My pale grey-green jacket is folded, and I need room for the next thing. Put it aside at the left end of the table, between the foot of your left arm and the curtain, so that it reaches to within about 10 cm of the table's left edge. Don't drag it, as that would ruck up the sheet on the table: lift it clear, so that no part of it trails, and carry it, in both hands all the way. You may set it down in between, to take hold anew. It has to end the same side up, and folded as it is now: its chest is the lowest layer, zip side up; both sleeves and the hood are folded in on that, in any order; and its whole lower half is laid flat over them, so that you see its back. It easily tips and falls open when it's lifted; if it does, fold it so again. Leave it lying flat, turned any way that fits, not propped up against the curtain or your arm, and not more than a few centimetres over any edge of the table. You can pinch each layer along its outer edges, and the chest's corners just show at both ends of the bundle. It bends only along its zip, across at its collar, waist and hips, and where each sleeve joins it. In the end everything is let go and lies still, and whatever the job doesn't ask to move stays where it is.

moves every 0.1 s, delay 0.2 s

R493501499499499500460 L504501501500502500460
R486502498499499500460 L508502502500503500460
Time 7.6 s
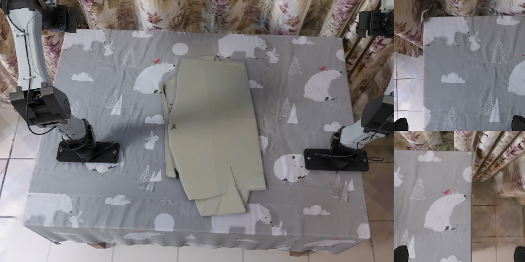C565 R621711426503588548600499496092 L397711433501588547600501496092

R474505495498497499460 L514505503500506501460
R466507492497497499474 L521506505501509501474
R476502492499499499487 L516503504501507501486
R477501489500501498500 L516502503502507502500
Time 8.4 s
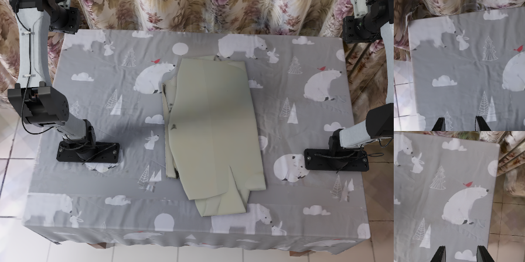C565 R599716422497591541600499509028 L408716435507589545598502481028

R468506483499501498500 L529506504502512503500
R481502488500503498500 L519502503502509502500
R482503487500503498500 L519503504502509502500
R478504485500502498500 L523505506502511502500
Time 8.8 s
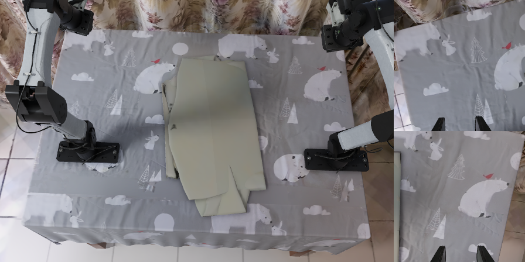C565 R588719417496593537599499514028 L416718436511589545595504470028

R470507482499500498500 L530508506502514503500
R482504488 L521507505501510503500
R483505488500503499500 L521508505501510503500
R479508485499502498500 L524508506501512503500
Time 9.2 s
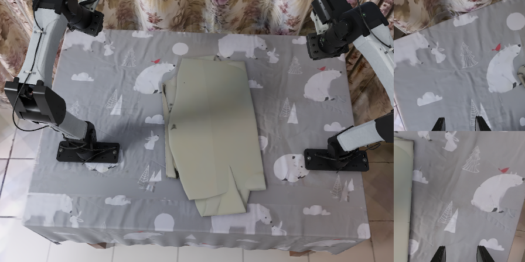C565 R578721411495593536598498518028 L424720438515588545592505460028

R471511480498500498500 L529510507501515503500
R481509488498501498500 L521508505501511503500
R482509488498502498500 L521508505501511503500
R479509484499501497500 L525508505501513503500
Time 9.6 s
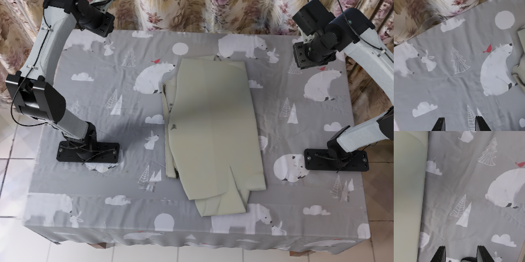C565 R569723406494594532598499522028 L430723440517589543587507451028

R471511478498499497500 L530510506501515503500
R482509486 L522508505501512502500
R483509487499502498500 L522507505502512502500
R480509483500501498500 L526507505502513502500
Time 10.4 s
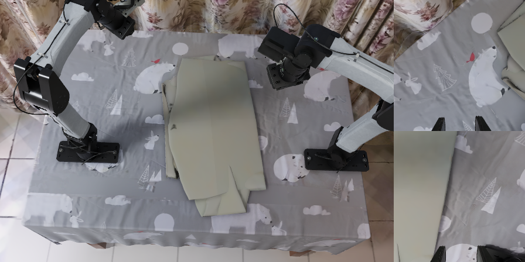C565 R552730391495597525596497529028 L445730443523590538573510433028

R472512476499498499500 L534506506503516501500
R480509485 L525503506502512501500
R480507484499500500500 L525502506502513500500
R477506480499499501500 L530499508504514499500
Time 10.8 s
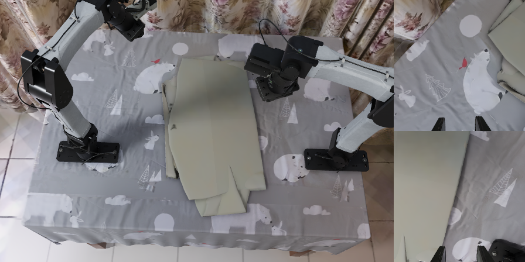C565 R546734384497597523594495533028 L452734444524591535566511426028

R470509473498497501500 L537499509505517499500
R476504482 L530496507504514498500
R475502480498499503500 L529496507503514498500
R472501477498499504500 L532496508504514498500
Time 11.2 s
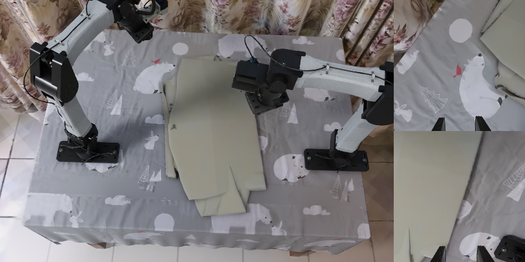C565 R540739377500598520593493537028 L458738445526591532557512419028

R466504469497497504500 L538498508504517498500
R475502478498499503500 L531497505503514498500
R476502477498499503500 L530497506503514498500
R474502474497498504500 L533497508504515498500
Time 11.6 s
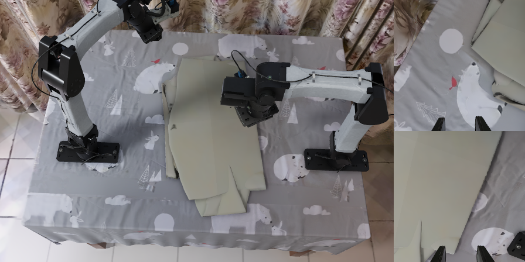C565 R533742368500598518591493540028 L465741447528592528547513413028

R469505467496497504500 L539500508504517498500
R476503476497498503500 L531499506503514498500
R477503476497499503500 L531499506503514498500
R474503473497498503500 L533498507504515497500
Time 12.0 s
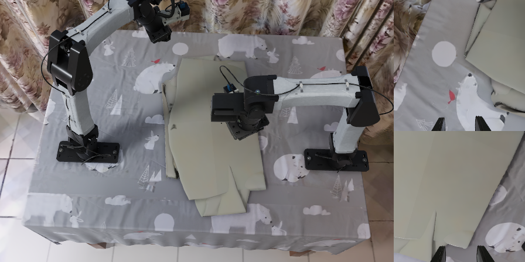C565 R527745360499599515590494544028 L473744448529592525537513408028

R470506465496497503500 L538501507504517497500
R477504474497498503500 L531500504503514497500
R478504474496498503500 L531500504503514498500
R475503471496498503500 L534499506503515497500
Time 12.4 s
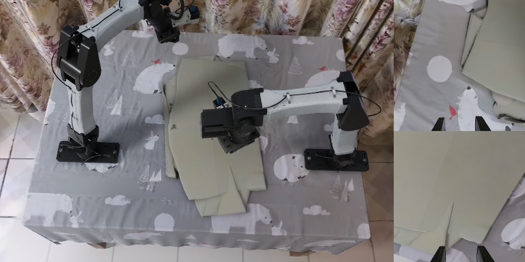C565 R521748351499599513588495548028 L480748450531593522526514405028

R471506463496496503500 L539502507503517498500
R479506472497497502500 L530502503501514498500
R480505472496498502500 L528504501501514499500
R477504470496498503500 L530503502501515498500
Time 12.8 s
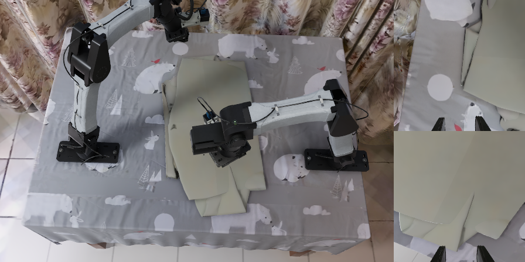C565 R515751342499600510586496552028 L488751453532593520515515402028

R473507462495496502500 L536505503502517498500
R481506470496497501500 L529504500501514498500
R482506471496497501500 L527505499501513499500
R480505469496497502500 L527503500501513498500
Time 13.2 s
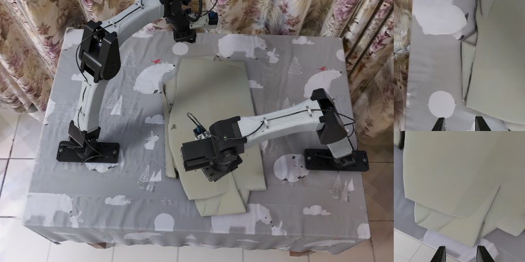C565 R509755332499600506584498555028 L494755454533593516504516401028

R478506465496497502500 L529503501502514498500
R485506471497497501500 L524503499501512498500
R488505476497498500500 L521502498501511498500
R488502480497499501500 L520500499501510497500
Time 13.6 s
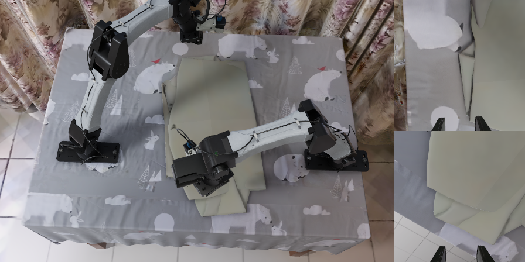C565 R503758322498600503581500558028 L500758456533593513494516401028

R487502480497498501500 L520499499501509497500
R490503481498498500500 L519500497500509498500
R491503483 L517500496500508498500
R493501488 L515498497500507497500
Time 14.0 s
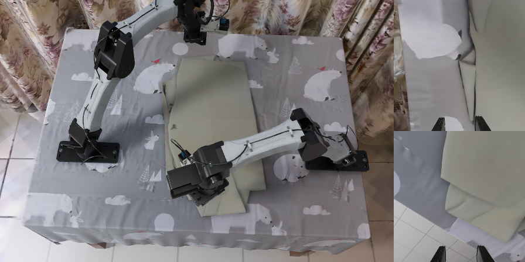C565 R501759318498600501580501560028 L502759456533594512490516402028

R494500490498499502500 L514498497500507497500
R494500490 L514497497500507497500
R494500489 L515499497500506497500
R493501487498499501500 L515500497500506497500
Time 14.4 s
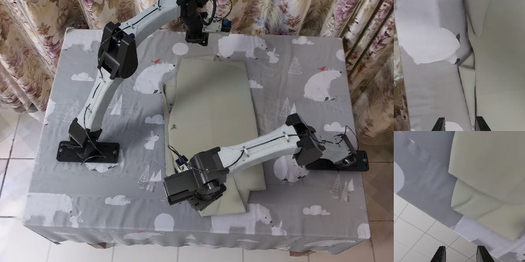C565 R500760315499600500580501560028 L504760457533594511487516402028

R493502488 L515500496500506498500
R495501491 L513498496500506497500
R496500494 L512497496500505497500
R497499495 L511496496500505497500
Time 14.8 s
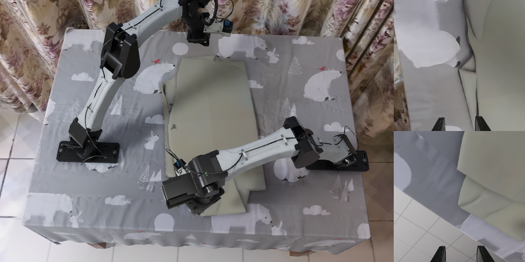C565 R499761313498600499579502561028 L505761457533594510485516402028

R497499495 L511496497500504497500
R497499495 L511496496500504497500
R497499495 L508498496500504498500
R498499496 L505499497
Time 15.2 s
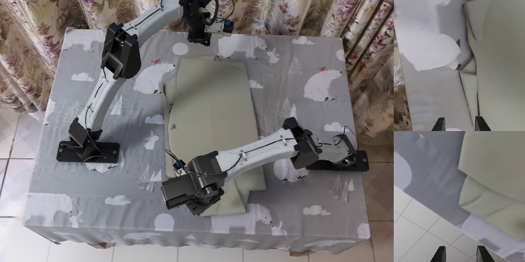C565 R498760313498600499579503561028 L507760456535593510483517403028

R499500498 L503499499
hold
hold
hold
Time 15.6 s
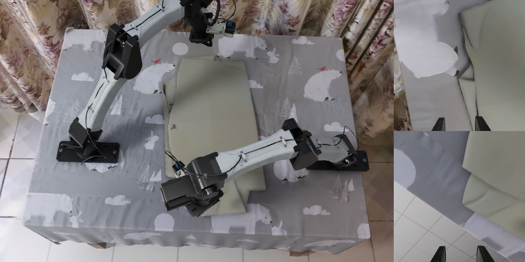C565 R498760312497600498579503561028 L508760456536593509481517403028

hold
R501505501 L505504502501499499500
R502511502500500499500 L510507504502500498500
R504522503501501497500 L517517507502500497500
R506528505501501496500 L520526508502499497500
R506533505501502496500 L516535507500499499500
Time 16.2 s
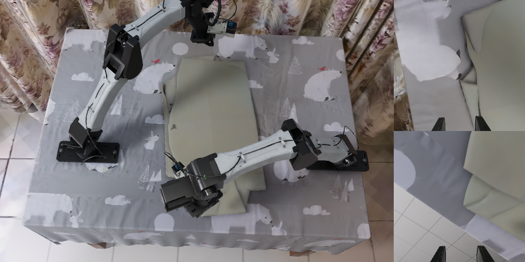C565 R498763312498600499579502561028 L510761457538592510481519404028

R506533505501502496500 L510536503498499501500
R505525505501502497500 L504530501497498502500
R505522505501502497500 L501526501497498502500
R505522505501502498500 L501520501498498502500
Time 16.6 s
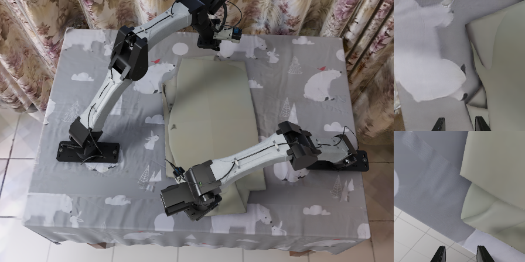C565 R498773312500600499580501560028 L515772458538592509479519404028

R505522505501501497500 L501518501498498501500
R506520505502501497500 L502516502
R505517505 L502512502499498501500
R505514505 L501508501
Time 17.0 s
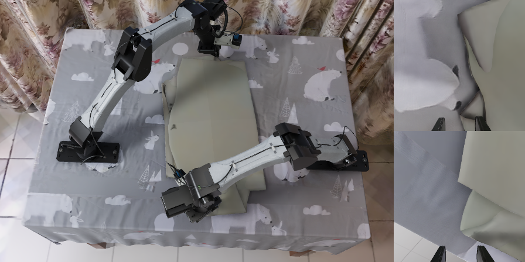C565 R498778312500600499581500559028 L515779458536593507479516404028

R506513506502501497500 L501508501
R505513505 L500508500
R505515505 L500509501
R505517505 L499512501
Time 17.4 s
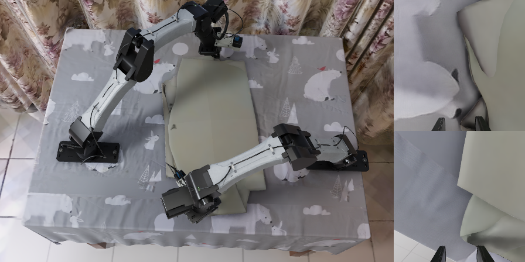C565 R498779312500600499581500559028 L515781458535593507478515404028

R505515505 L498513500498498502500
R505512505 L496514498498498503500
R505510505 L496511498498498502500
R505509505 L497507499499498501500
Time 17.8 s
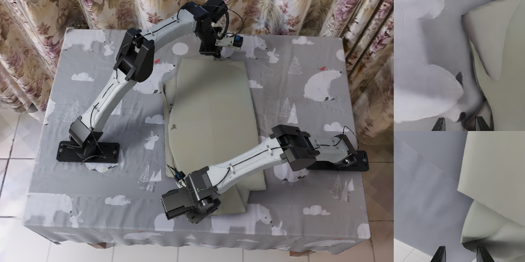C565 R498781312501600499581500559028 L516782459536593507478516404028

R505509505 L497507498499498502500
R505508505 L496507498498498502500
R504505505 L497507498499498502500
R502503504 L497507499
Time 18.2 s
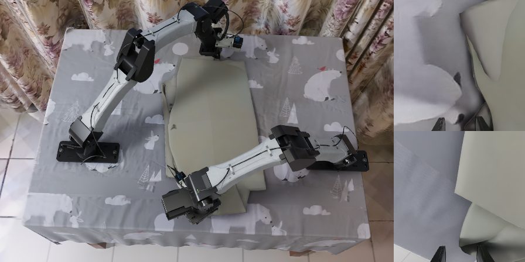C565 R499783312502600500581498559028 L516782459536593507479516404028

R501501503 L497507499
R501500502 L497505498
L497505498
L497504499
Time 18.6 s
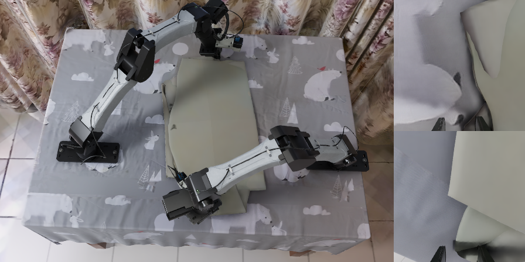C565 R499784312503600500581498559028 L516783459536593507480515403028

L497504499
L497504499
L497504499
L497503499
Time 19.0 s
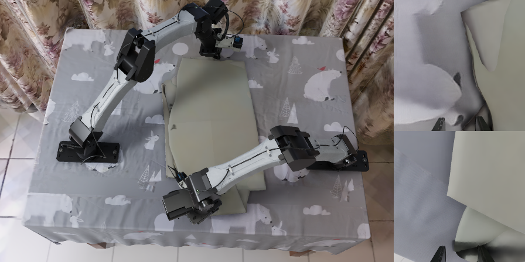C565 R499784312503600500581498559028 L516783459536593507480515403028

L497504499
L497503499
L497504499
R500499501500500501471 L497504499499500501472
R500499501500500501471 L497503499499500501472
R499499500499500500489 L497502501500500501491
R500498499499499500490 L496502501500499501491
R499498498499499501490 L496502501500499501491
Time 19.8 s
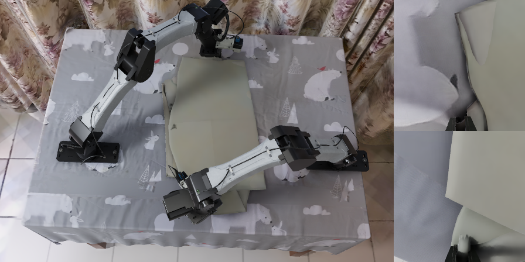C565 R499784313502600501581498558011 L516783458536593506480515403009

R499498498 L496502501
L497502501
L497502501
L496502501
